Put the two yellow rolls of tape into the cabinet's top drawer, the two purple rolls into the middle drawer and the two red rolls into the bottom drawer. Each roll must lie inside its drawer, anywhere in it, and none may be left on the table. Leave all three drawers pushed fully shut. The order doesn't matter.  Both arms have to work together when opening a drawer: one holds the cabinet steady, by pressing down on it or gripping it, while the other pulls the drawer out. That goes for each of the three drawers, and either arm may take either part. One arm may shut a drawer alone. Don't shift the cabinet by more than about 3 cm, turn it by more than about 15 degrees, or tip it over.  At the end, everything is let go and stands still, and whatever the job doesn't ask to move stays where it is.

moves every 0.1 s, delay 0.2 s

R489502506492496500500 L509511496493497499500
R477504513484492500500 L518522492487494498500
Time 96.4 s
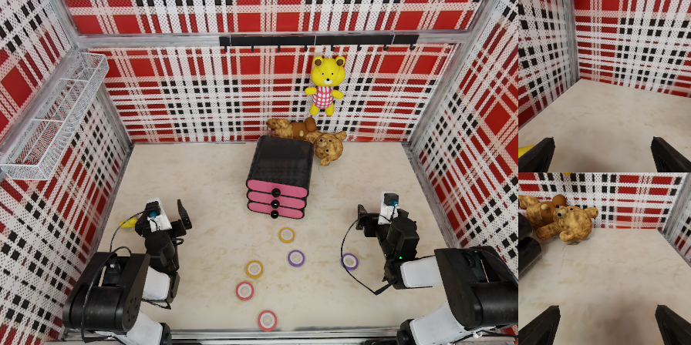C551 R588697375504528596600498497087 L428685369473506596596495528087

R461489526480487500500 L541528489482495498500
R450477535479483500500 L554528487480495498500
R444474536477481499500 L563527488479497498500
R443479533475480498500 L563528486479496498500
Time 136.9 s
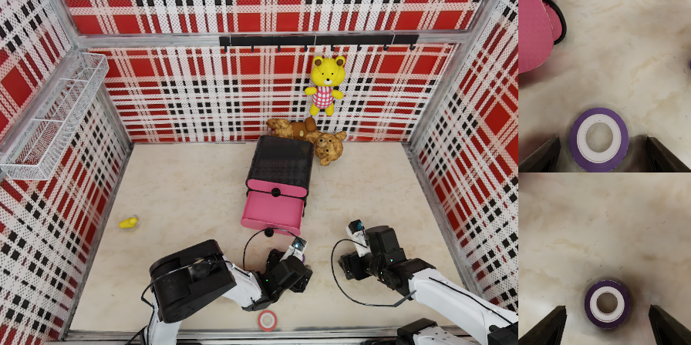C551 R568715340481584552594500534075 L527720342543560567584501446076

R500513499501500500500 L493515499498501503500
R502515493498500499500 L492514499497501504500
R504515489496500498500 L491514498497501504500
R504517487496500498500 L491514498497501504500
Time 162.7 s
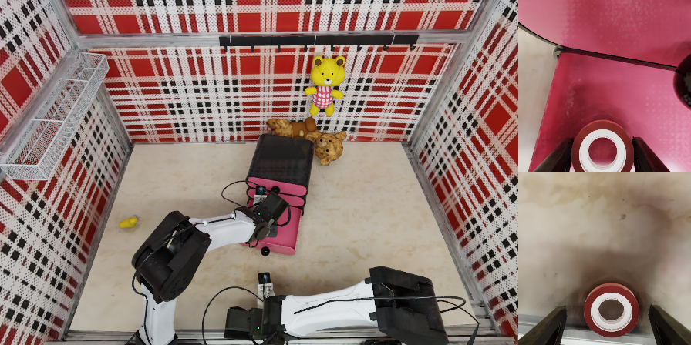C551 R504719299496594533599500510075 L499714370500583556600501497052

R508514497498499496500 L501503499
R508513497498499496500 L500504498
R508513497498499496500 L499504497
R507512497498499496500 L498487489501502500500
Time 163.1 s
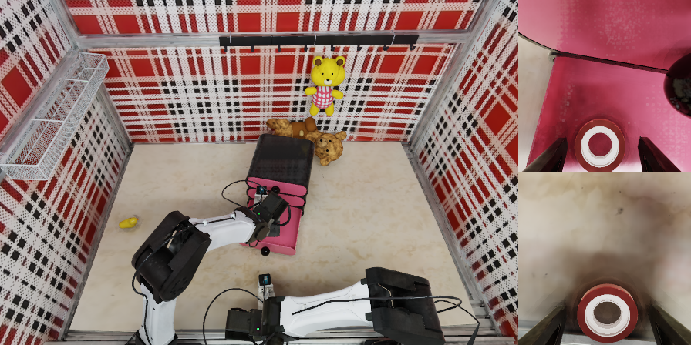C551 R505721299497594533599499510075 L500713371502582556600500496063

R507511498498499496500 L497469482503505500500
R504506499499499498461 L493450472514516497500
R501501501500499499461 L491434466525526493500
R502501501500499498480 L484443462532533490500
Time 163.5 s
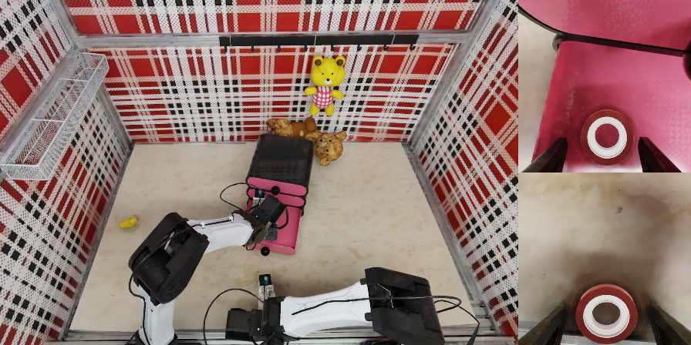C551 R505721299497595532599499510066 L498713367503583556600501493063

R503501501500499498485 L484453468536537488500
R503501501500499498485 L480481477529528490500
R503501500500499498485 L475498485521518491500
R504485506501496497490 L491494496515511493500
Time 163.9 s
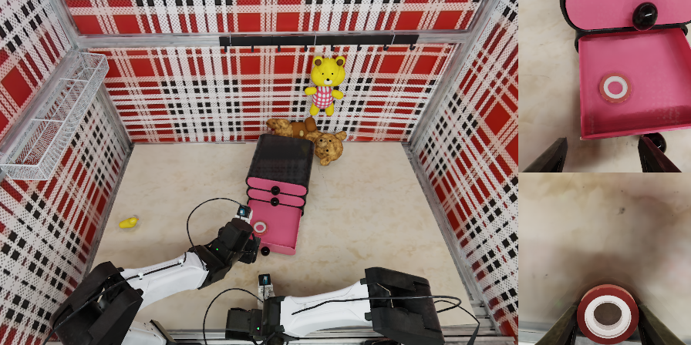C551 R505721299497595532599500511052 L489703353523569568595500468063

R506469512501492496490 L504484502512508493500
R510449527503483497490 L515473509511506493500
R510431539506474501490 L513475508509504494500
R515429547507466505490 L510481505506503495500
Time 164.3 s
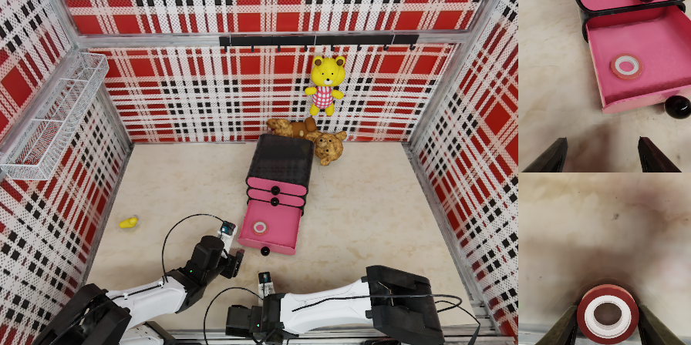C551 R507719301500595532599495514052 L479708347534561572590501457063

R520438548509460505490 L508483505505502496500
R524455545508458503490 L506485504505501496500
R521466541507456502490 L505489504503500498500
R510476542506454504490 L503493503
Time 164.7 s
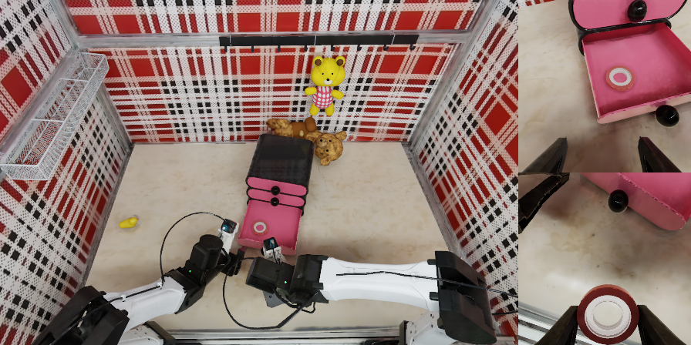C551 R514698318485592536592499539052 L481705348537556574589500455063

R502482543505453506490 L502496502
R493497547504451505490
R487507551503449504490
R479518558501449503490
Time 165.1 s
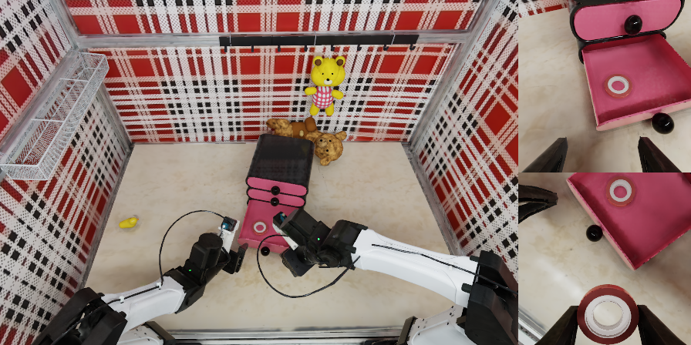C551 R522692333475591532577499564052 L482702349538554575589500455063

R476523563501449504490
R478517556502460505490
R483511546502470505490 L499502499
R487499523502480505490 L499502499
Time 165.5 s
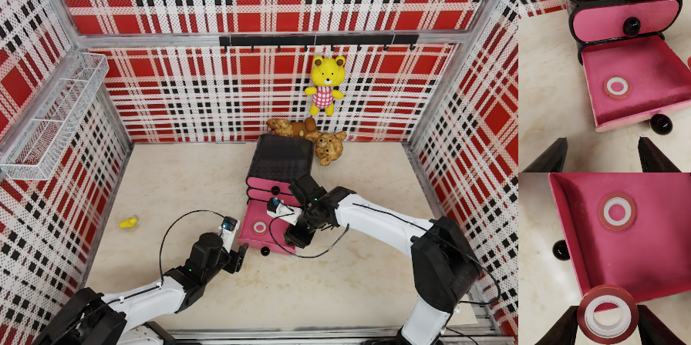C551 R523703356467593515542500591052 L482702349539554575589500454063

R487493508501487505490 L499502499
R489492497500491505490
R489493497500494505490
R490493499500496505490
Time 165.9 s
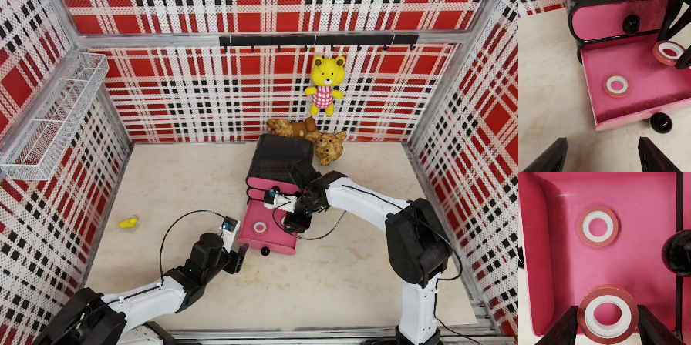C551 R522706366464593510526499597052 L482702349538554575589500454063

R490493499500497505490
R491493500500498504490
R493495501500499503490
R495497500
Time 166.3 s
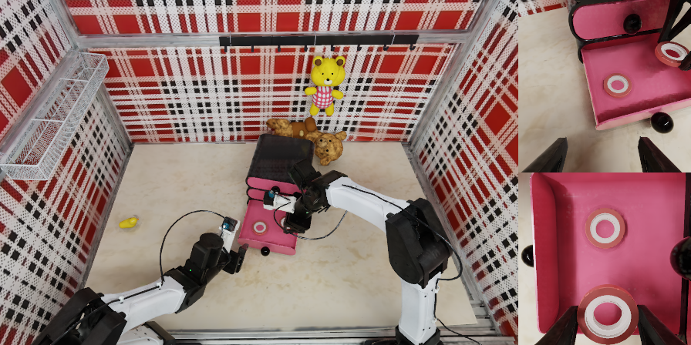C551 R521705365462592508523501597052 L482703349538554575589500455063

R498500499
R499502499
hold
hold
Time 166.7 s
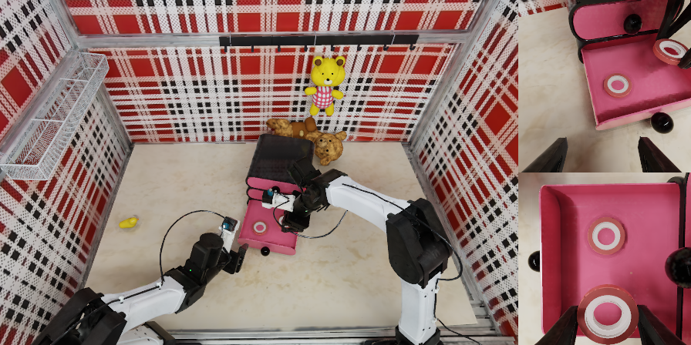C551 R519704366460591508522501598052 L482703349538554575589500455063

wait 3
R497513503501500500490
R494525506502500501490
R494531504
R497533500
R499525498500501499490
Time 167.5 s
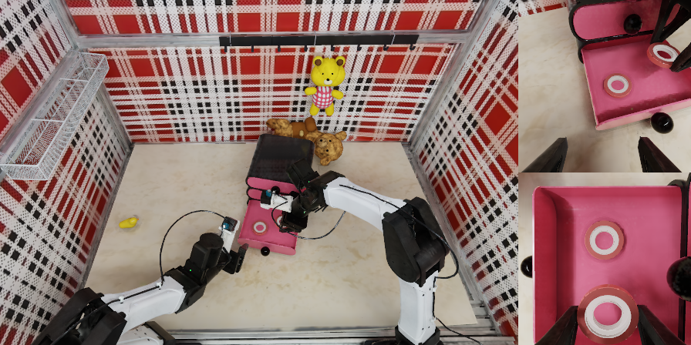C551 R518707367459591509521500598052 L482703349538554575589500455063

R499517499500501499490
R500510500
R502507500
R503506499499501499514
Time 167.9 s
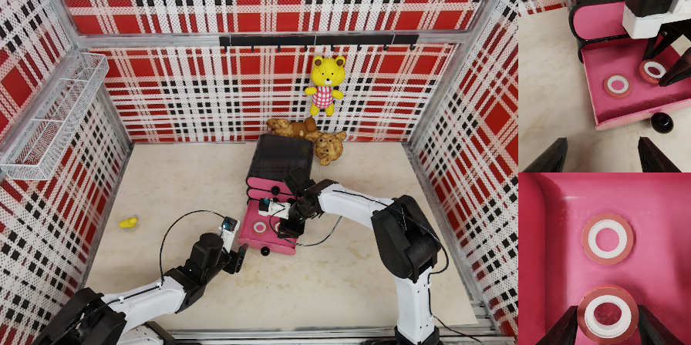C551 R517714366459591508521501598052 L482703349538554575589500455063

R504505498499501499512
R504505498499501499509
R504505498
R504505498
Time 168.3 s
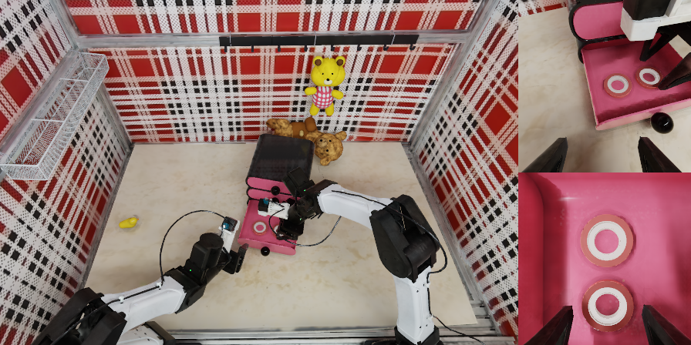C551 R516715366459591508521501598063 L482703349538554575589500455063

R504504499
R509486494498502497500
R514470489496502496500
R518443483495503494500
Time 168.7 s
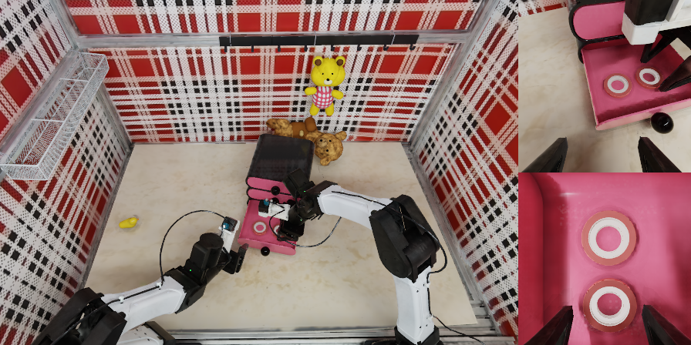C551 R517716366460591508521501598063 L482703349538554575589500455063

R519415482497504494500
R515396483501506496500
R515394479502507496500
R513412487501509499500
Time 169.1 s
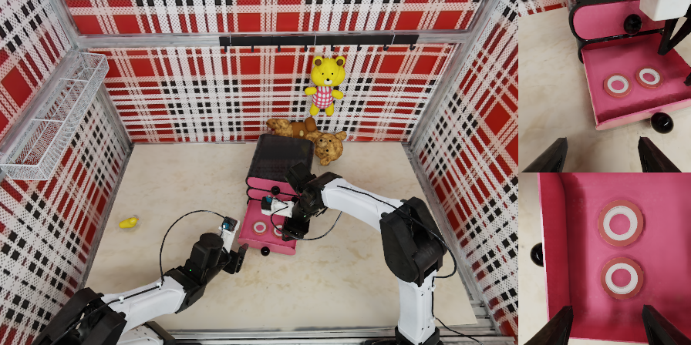C551 R520703362465594503524505597063 L482703349538554575589500455063

R510429499501511502500
R511449528504516509460
R511459552507520515460
R514470575510524519460 L503507493498491500500
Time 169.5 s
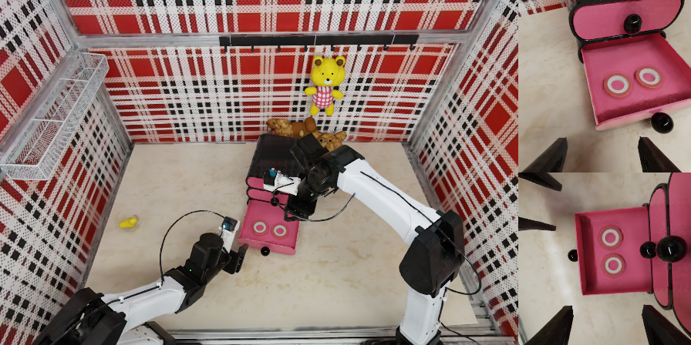C551 R521678361463592510530501595063 L482703349538554575589500455063

R510475588513525522476 L506513485496482501500
R506476591516525523489 L524518475497479500500
R505472593518525524500 L534521471497477499500
R506468592521524523500 L537515488505479496500
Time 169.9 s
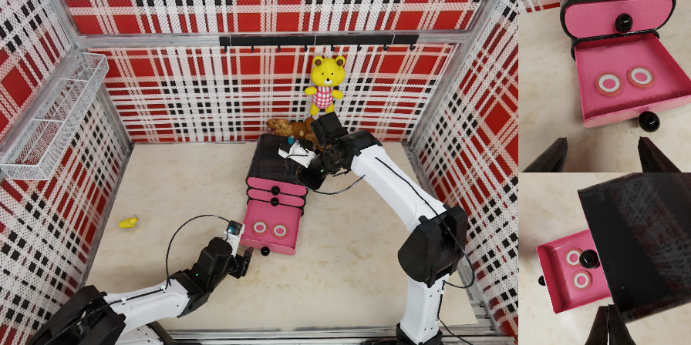C551 R527671383455584529555501584000 L487704345536555576591499458063

R507465593524523521500 L534507508513480493500
R506475574521518516500 L523506536517483493495
R504485557518513512500 L523503552518488493495
R502495533513508507500 L520496560517493493500
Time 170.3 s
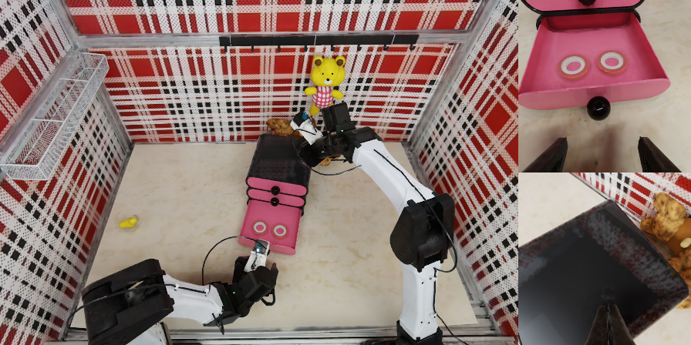C551 R530670409451570551574502568000 L502712338527554580595500468062

R502504518509504504500 L516491564516497494500
R502508510506502502500 L513490562516499496500
R503505508505502501500 L514493560515501498500
R502499509506502501500 L514497558513502499500
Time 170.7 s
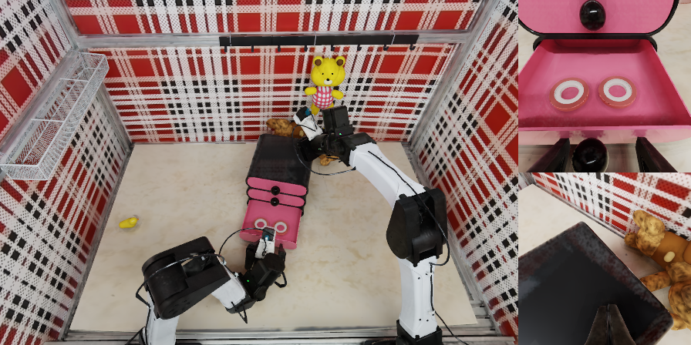C551 R530674417451563560578502562000 L508714356521542588597499477059

R503505506504502501500 L513499557511502500500
R504510503 L510501550509502500500
R505515500500502499500 L508503543506502501500
R507515498497502498500 L504505532503501502500
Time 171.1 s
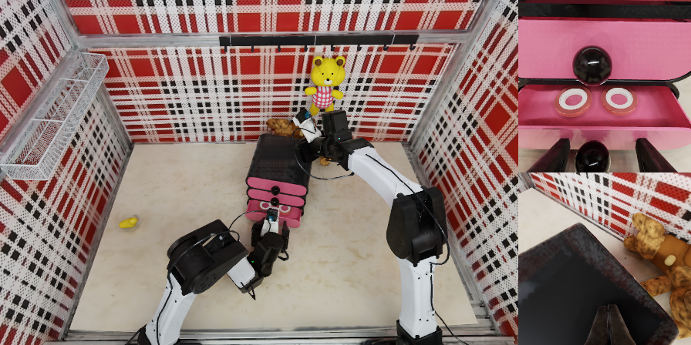C551 R529676419449559563578501562000 L512713375521530593598499479059

R507515496495502497500 L501506525502501502500
R508515495495502497500 L499508515
R507515495495502497500 L497511509499501503500
R508504493493502496500 L490510494497499503500
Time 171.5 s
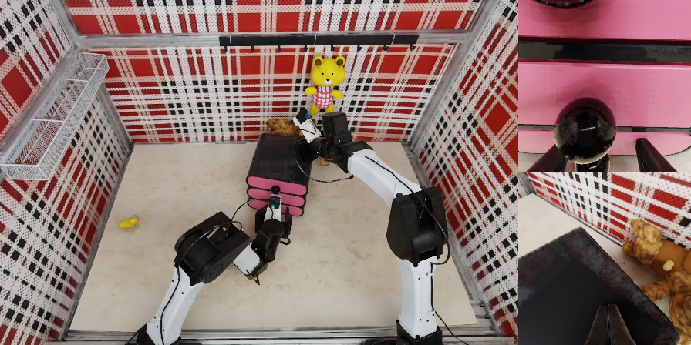C551 R529675420449556565578500562000 L514712385521525595598498479059

R508493490491502496500 L484510480496498503500
R508477490491502496500 L480502461494498504528
R506464493494501497500 L480487449494498504528
R503451501501501499540 L491470457498500500515
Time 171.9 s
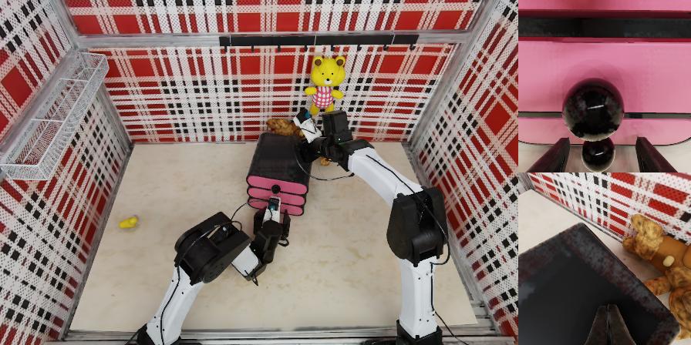C551 R530675419450561562579501562000 L511714382520528594598500479065

R502448506505501501540 L496468469
R502465505504501501540 L493487485
R502481504503501500540 L490505492497498504500
R502493503501501500539 L490514495496499505500
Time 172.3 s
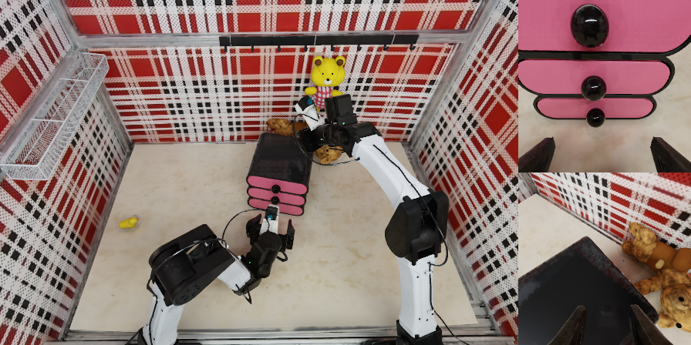C551 R530662418451562561579502562043 L511702369523527594597498477086

R502494505502501500520 L491514496496499505500
R502489506504501500505 L493511497497499504500
R501485507505501501500 L493509498498499503500
R501484506505501501500 L494507498
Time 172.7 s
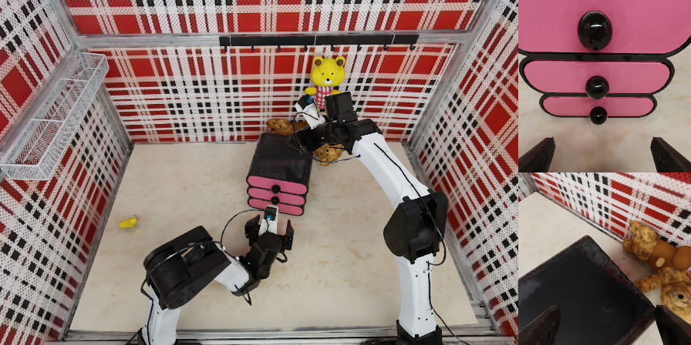C551 R531663417451564560579503561085 L510703368522529593598499478086

R501487505504500501500 L496505499
R501494503 L498502500
R501498502 L499501501
hold
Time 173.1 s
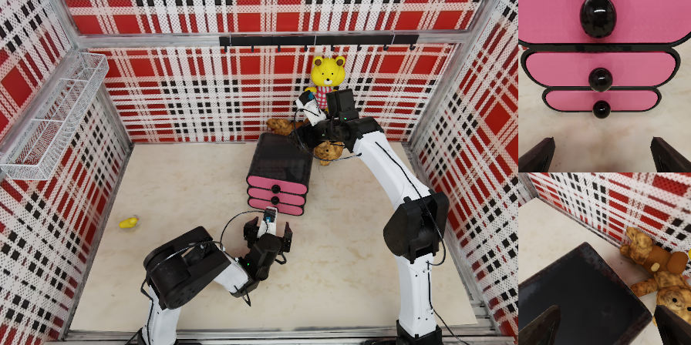C551 R531659419451562562579501561085 L509704367521530593598500478086

hold
hold
hold
hold
